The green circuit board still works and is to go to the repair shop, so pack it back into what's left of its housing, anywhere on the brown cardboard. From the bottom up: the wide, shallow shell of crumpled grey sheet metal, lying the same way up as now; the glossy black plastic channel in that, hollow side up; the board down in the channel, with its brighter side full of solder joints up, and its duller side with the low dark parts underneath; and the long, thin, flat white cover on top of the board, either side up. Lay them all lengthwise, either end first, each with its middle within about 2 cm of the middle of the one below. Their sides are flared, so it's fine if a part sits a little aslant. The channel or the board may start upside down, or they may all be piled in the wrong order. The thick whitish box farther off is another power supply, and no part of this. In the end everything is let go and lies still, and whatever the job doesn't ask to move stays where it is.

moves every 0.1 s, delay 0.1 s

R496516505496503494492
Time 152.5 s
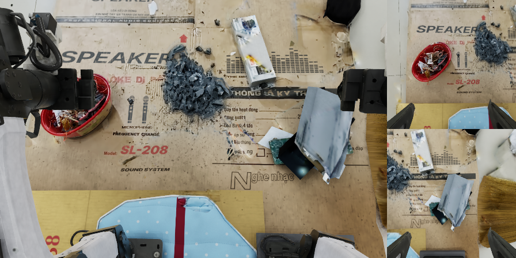C569 R566636317495586551600505500092 L431635322504589546600497498092

R492532510492506488492
R488552516488511480483
R492561519486517473486
R495568521484522469480
R498568522485524466486
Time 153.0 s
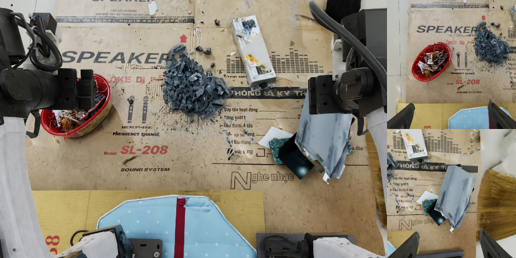C569 R558655322513592536599486501068 L431635322504589546600497498092

R498564524488524465481
R497561525491522464487
R497559523494519467486
R495555526498517470491
R497542523504512479493
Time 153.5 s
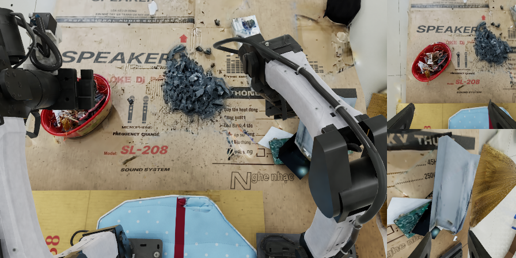C569 R554687328557582502582443494040 L431635322504589546600497498092

R499535518508508487500
R500515514510504493500
R500503510508502496500
R500499506506501496500
R500500506505500497500
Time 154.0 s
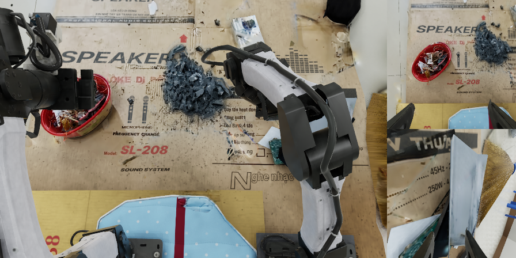C569 R554698331567574498574434487035 L431635322504589546600497498092

R500500506504500497500
R500500504503500497500
R499500504503500498500
R499501503
R500500502
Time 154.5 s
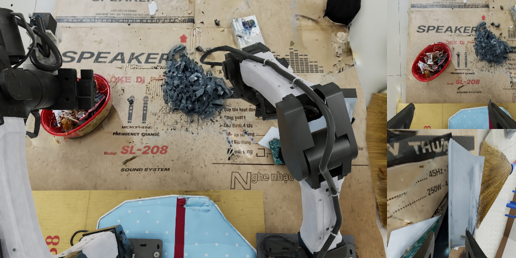C569 R554698332568573500572432485035 L431635322504589546600497498092

hold
hold
hold
R505506501499500499500
R511511502
R515514500
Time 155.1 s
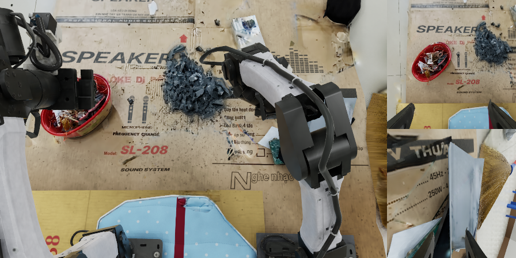C569 R553699333569573502572432483035 L431635322504589546600497498092

R518514496496500499500
R520512495495500499490
R518511495495499499490
R513507495496499499495
R509504495496499499500
